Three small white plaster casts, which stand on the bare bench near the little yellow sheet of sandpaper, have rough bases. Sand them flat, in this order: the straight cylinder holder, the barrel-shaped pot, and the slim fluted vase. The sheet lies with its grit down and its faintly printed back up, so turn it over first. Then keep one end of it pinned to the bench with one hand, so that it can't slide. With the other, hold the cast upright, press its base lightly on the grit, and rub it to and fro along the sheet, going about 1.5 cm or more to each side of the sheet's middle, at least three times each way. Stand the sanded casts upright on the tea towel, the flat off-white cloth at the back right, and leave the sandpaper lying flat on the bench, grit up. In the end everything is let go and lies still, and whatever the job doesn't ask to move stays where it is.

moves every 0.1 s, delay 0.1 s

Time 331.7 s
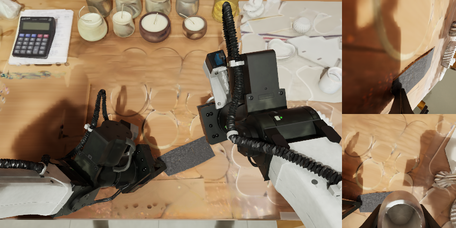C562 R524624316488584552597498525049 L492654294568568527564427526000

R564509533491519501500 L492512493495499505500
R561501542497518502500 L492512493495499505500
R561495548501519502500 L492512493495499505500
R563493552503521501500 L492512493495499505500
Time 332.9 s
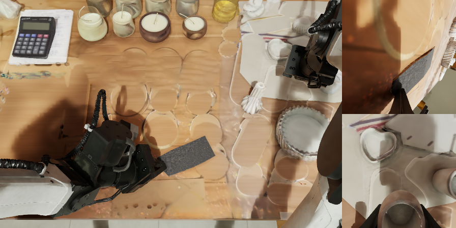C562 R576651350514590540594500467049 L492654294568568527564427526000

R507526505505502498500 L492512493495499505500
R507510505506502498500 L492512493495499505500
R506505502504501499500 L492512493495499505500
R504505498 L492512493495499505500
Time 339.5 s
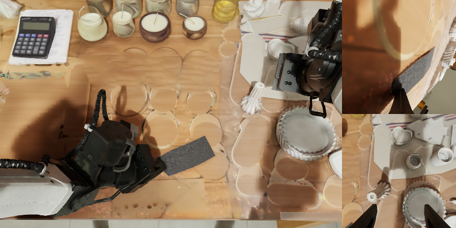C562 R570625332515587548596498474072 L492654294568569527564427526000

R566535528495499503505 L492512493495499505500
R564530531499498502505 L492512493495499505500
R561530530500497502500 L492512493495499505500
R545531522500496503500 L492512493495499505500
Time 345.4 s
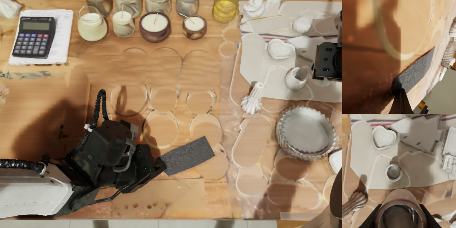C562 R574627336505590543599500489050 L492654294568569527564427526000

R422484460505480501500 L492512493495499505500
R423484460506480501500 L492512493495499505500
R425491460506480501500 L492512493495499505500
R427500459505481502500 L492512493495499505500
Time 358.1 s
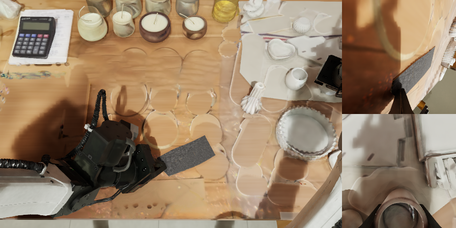C562 R601652349524588541586500449050 L492654294568568527564427526000

R500508500499500500520 L492512493495499505500
R499509499498500501513 L492512493495499505500
R498510498 L492512493495499505500
R498510497 L492512493495499505500
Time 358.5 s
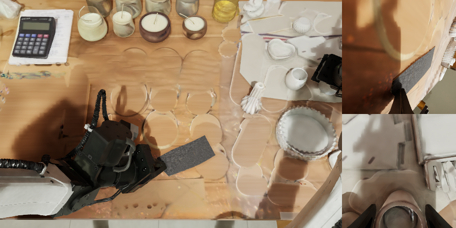C562 R602652350525587542586500449069 L492654294568568527564427526000

R498510497 L492512493495499505500
R496501493 L492512493495499505500
R494491490 L492512493495499505500
R489472481 L492512493495499505500
R484452474 L492512493495499505500
R466449481498503501507 L492512493495499505500
R450459491498507501507 L492512493495499505500
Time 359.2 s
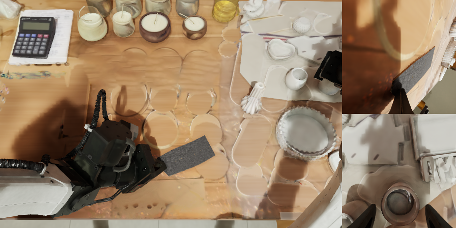C562 R598636347527585545585501447073 L492654294568568527564427526000

R437492495495508503506 L492512493495499505500
R432520494492507504500 L492512493495499505500
R450531486491507503500 L492512493495499505500
R468525483493507501500 L492512493495499505500
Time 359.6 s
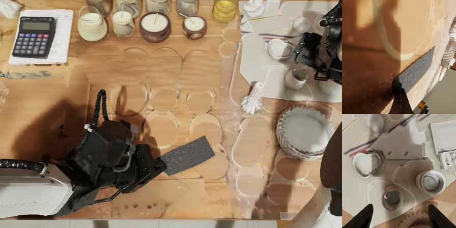C562 R577639349524588541584502446077 L492654294568568527564427526000

R488511487497507499500 L492512493495499505500
R497501493499505498500 L492512493495499505500
R501495498501503497500 L492512493495499505500
R501493500501502497500 L492512493495499505500
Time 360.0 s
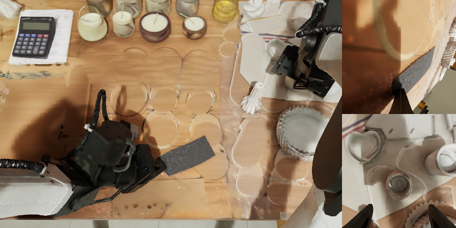C562 R575642346525589538582501442077 L492654294568568527564427526000

R500494500 L492512493495499505500
R499495499 L492512493495499505500
R498495500 L492512493495499505500
R499497499 L492512493495499505500
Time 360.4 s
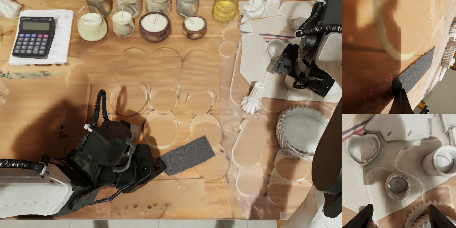C562 R575641347527588538581500441077 L492654294568568527564427526000

L492512493495499505500
R500502498 L492512493495499505500
R500503498 L492512493495499505500
R500502499 L492512493495499505500
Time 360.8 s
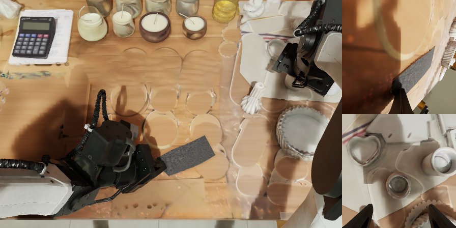C562 R575640346528588538581500441077 L492654294568568527564427526000

L492512493495499505500
L492512493495499505500
L492512493495499505500
R501506502 L492512493495499505500
R502511505 L492512493495499505500
R504521510 L492512493495499505500
R507531514 L492512493495499505500
R508540515 L492512493495499505500
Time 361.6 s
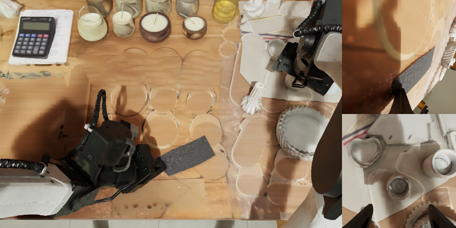C562 R576642348529587540581500441077 L492654294568568527564427526000

R509542515 L492512493495499505500
R508532515 L492512493495499505500
R509523515 L492512493495499505500
R508514512 L492512493495499505500
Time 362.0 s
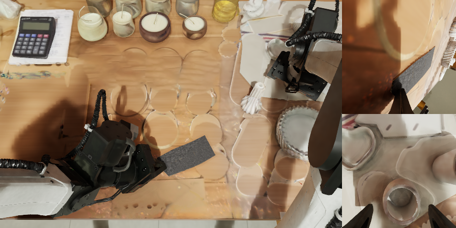C562 R577652350528589537581499441077 L492654294568568527564427526000

R507509510 L492512493495499505500
R507507509501499500494 L492512493495499505500
R506507508501499500494 L492512493495499505500
R506507507500499501488 L492512493495499505500
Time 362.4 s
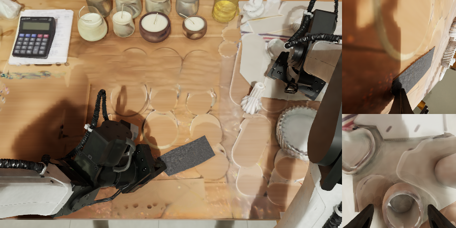C562 R577652351528588538581500441072 L492654294568568527564427526000

R505508506500499501488 L492512493495499505500
R504507505499499501488 L492512493495499505500
R500505503499498501488 L492512493495499505500
R498502503500498501488 L492512493495499505500
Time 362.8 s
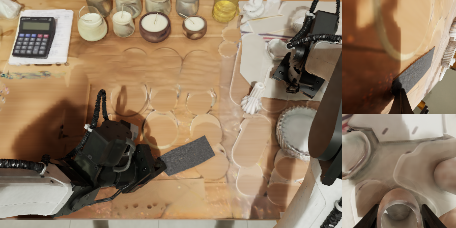C562 R579654352528588538581499441052 L492654294568568527564427526000

R498500501500499501488 L492512493495499505500
R499500501500499500488 L492512493495499505500
R499500500500500500494 L492512493495499505500
R500500500500500500494 L492512493495499505500
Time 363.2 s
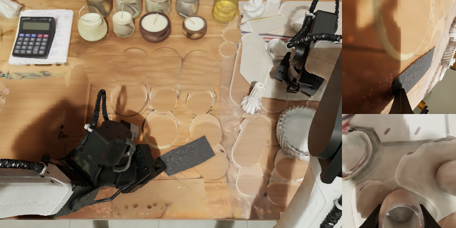C562 R579654352528588538581499442049 L492654294568568527564427526000

R500488500500500500494 L492512493495499505500
R500477500500500500504 L492512493495499505500
R500453499 L492512493495499505500
R499433496 L492512493495499505500
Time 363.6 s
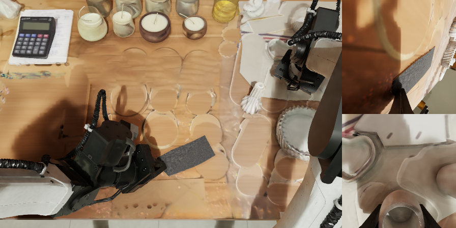C562 R579650354527588538581500442049 L492654294568568527564427526000

R492417489500497500500 L492512493495499505500
R485407481500494500500 L492512493495499505500
R463429463499485500500 L492512493495499505500
R445455449497477500500 L492512493495499505500
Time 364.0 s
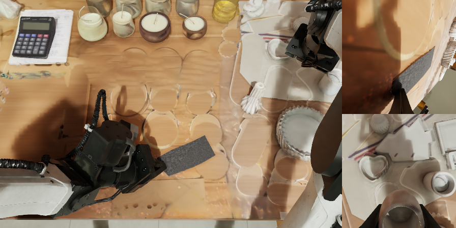C562 R578627354528586544584501445049 L492654294568568527564427526000

R430483438494470501500 L492512493495499505500
R424499436493467501500 L492512493495499505500
R426502440495466501500 L492512493495499505500
R429500441497466500500 L492512493495499505500
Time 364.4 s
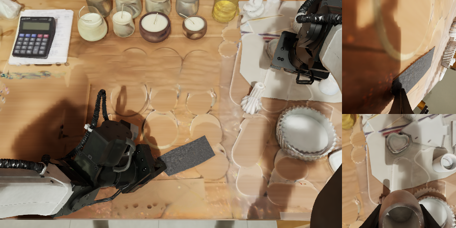C562 R553623336511588547597500477049 L492654294568568527564427526000

R430500443499466500500 L492512493495499505500
R431502443499467500500 L492512493495499505500
R434515443498469501500 L492512493495499505500
R437526443498471501500 L492512493495499505500
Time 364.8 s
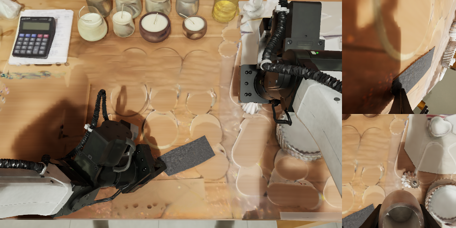C562 R531624321495588548599499511049 L492654294568568527564427526000

R441538445498474501500 L492512493495499505500
R444541452500476501500 L492512493495499505500
R455543466503481501500 L492512493495499505500
R464544477505486502500 L492512493495499505500
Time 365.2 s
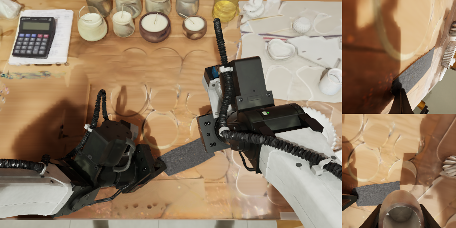C562 R513640304484591539592500538049 L492654294568568527564427526000

R480537490506493503500 L492512493495499505500
R489530500506498503500 L492512493495499505500
R496520507506501503500 L492512493495499505500
R499515507505501502500 L492512493495499505500
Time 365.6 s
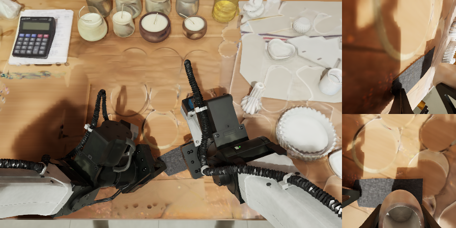C562 R510650303481590540590500543049 L492654294568568527564427526000

R500511505504501502500 L492512493495499505500
R500511502503501502500 L492512493495499505500
R502512497 L492512493495499505500
R504512493 L492512493495499505500
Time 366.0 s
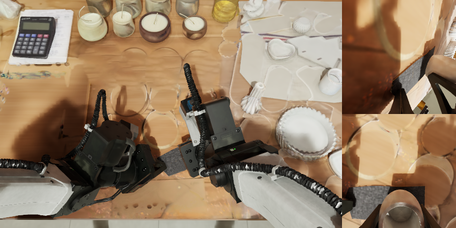C562 R509653304481589542591500542049 L492654294568568527564427526000

R504512491 L492512493495499505500
R504511490 L492512493495499505500
R502508492 L492512493495499505500
R503507492 L492512493495499505500
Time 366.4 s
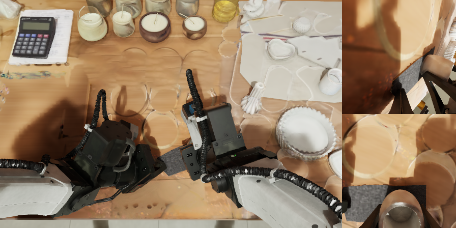C562 R510654304480588543591500542049 L492654294568568527564427526000

R503507491 L492512493495499505500
R503507491 L492512493495499505500
R503507491 L492512493495499505500
R503507491 L492512493495499505500
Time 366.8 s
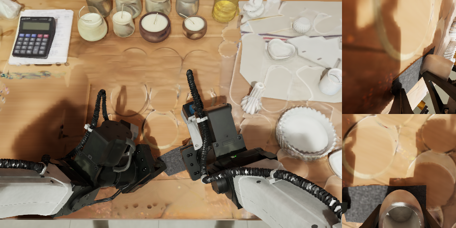C562 R510654304480587544591500542049 L492654294568568527564427526000

R503507491 L492512493495499505500
R503507491 L492512493495499505500
R503507491 L492512493495499505500
R503507491 L492512493495499505500
R503507491 L492512493495499505500
R503507491 L492512493495499505500
R503507491 L492512493495499505500
R497506489496500504500 L489516490494499506500
R492505486494499508500 L487519488493499508500
R480505480494499507500 L487519488493499508500
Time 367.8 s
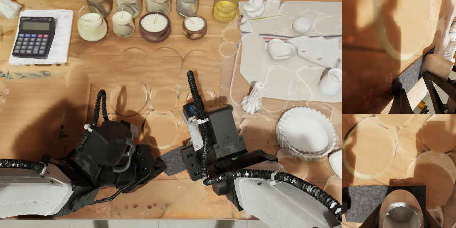C562 R509654304479587544591501542049 L492654294568568527564427526000

R468506475495499506500 L487519488493499508500
R465507472497499501500 L487519488493499508500
R474508474499502495500 L487519488493499508500
R498508485501505490500 L487519488493499508500
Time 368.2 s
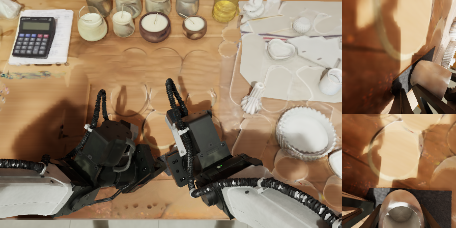C562 R498654299474586543588503548049 L492654294568568527564427526000

R516507496502507488500 L487519488493499508500
R532507503500506491500 L487519488493499508500
R543507509499505492500 L487519488493499508500
R546508510497503497500 L487519488493499508500
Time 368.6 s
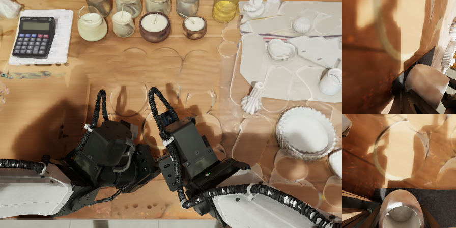C562 R504654303481586547591497541049 L492654294568569527564427526000

R540509505494500502500 L487519488493499508500
R515508493492496506500 L487519488493499508500
R495507484491494509500 L487519488493499508500
R474507474492494507500 L487519488493499508500
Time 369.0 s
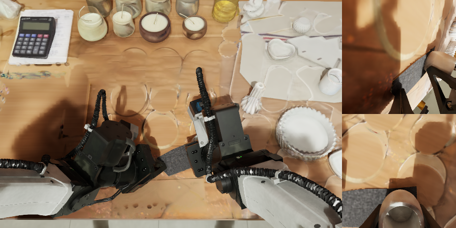C562 R511654305478586546592502540049 L492654295568568527564427525000

R463507468493496505500 L487519488493499508500
R463508467495498499500 L487519488493499508500
R473509471498502494500 L487519488493499508500
R497508483500506490500 L487519488493499508500
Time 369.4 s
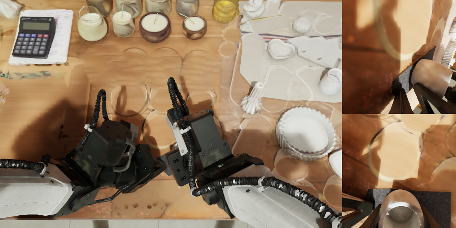C562 R497654299475586545588501548049 L492654294568569527564427526000

R516507494502508487500 L487519488493499508500
R532507502500506490500 L487519488493499507500
R544507508499505492500 L487519488493499507500
R546508509496503497500 L488518489493499507500
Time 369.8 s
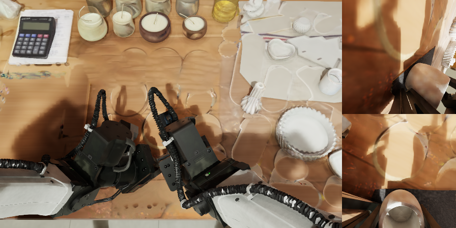C562 R502654302481586548590497543049 L492654295568569527564427525000

R540509504494500502500 L489517490493499507500
R516508492492496506500 L488518490493499507500
R495507483491494509500 L487519488493499508500
R474507473491494507500 L487519488493499508500
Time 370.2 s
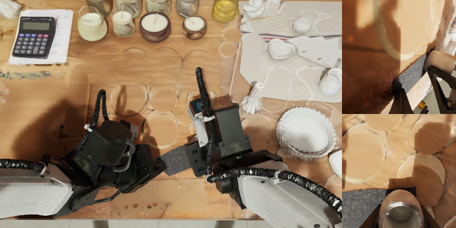C562 R512654306479586547592501539049 L492654295568568527564427525000

R463507468492496505500 L487519488493499508500
R463508467495498499500 L487519488493499508500
R474509471498502493500 L487519488493499508500
R497508483500506489500 L487519488493499507500
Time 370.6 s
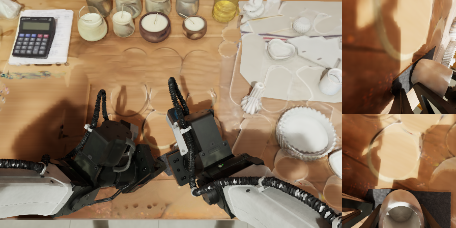C562 R497654300475586545588501548049 L492654295568569527564427525000

R517507494502508487500 L487519488493499507500
R533508502499506490500 L488518489493499507500
R544507508499505492500 L489517490493499507500
R546508508496503497500 L488517490493499507500
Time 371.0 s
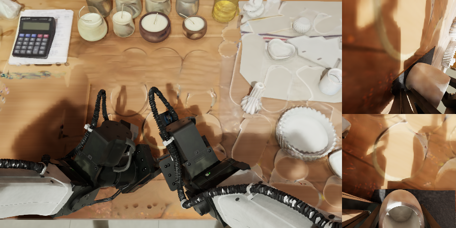C562 R502654302481586548590497543049 L492654295568569527564427525000

R539509503493500502500 L487519488493499507500
R516508491492496506500 L487519488493499508500
R495507482490494509500 L488518489493499507500
R474507473491494507500 L488518489493499507500
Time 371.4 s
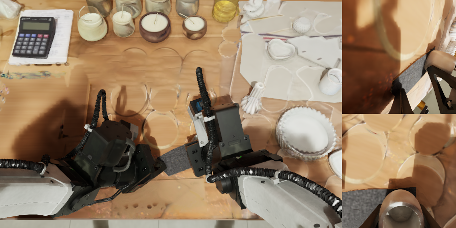C562 R511654306478586547592502540049 L492654295568568527564427525000

R463507467492495505500 L487519488493499508500
R463508467495498499500 L488518488493499507500
R473509470497502494500 L488518489493499507500
R497508483500506489500 L488518489493499507500
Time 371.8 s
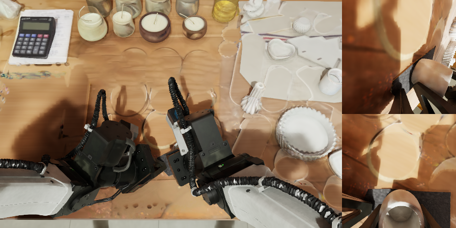C562 R498654300473586544587503548049 L492654295568568527564427525000

R516507493502508487500 L488518489493499507500
R533507502500506490500 L488518489493499507500
R544507508499505492500 L487518489493499507500
R546508508496503497500 L488518489493499507500
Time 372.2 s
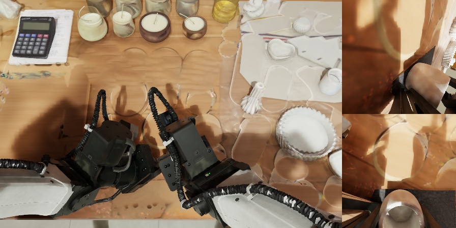C562 R502654302481586548590496543049 L492654295568568527564427525000

R539509503493500502500 L488518489493499507500
R523496495493496502500 L488518489493499507500
R509482490494495501500 L487519488493499507500
R501454488495494499500 L487519488493499507500
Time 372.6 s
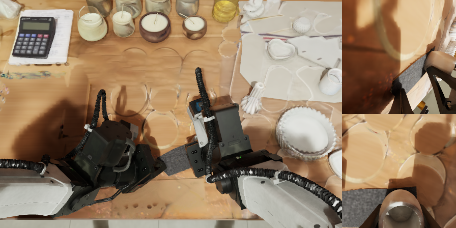C562 R513654305481587545592499539049 L492654295568568527564427525000

R500428493498496500500 L488518489493499507500
R510416500498500500500 L493511494495499505500
R522422499495504499500 L497505497498499502500
R544456508490512498500 L494509494496499504500
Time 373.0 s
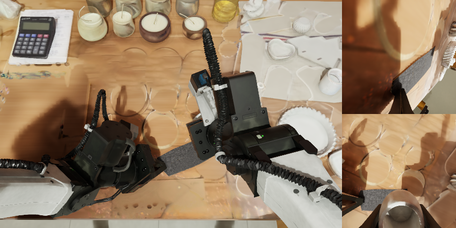C562 R516623312481583552593498537049 L492654295568568527564427525000

R557483517489518499500 L492512493495499505500
R566504527489522500500 L492512493495499505500
R565507535492522501500 L492512493495499505500
R563498543497522501500 L492512493495499505500
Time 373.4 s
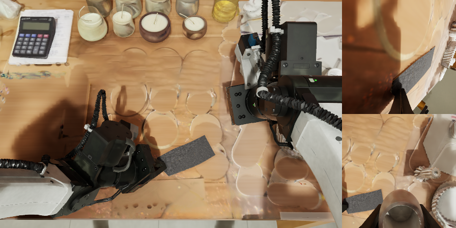C562 R537624321494588547599500514049 L492654295568568527564427525000

R563492550500522501500 L492512493495499505500
R564490554502524500500 L492512493495499505500
R567491555503526500500 L492512493495499505500
R567497554503527499500 L492512493495499505500
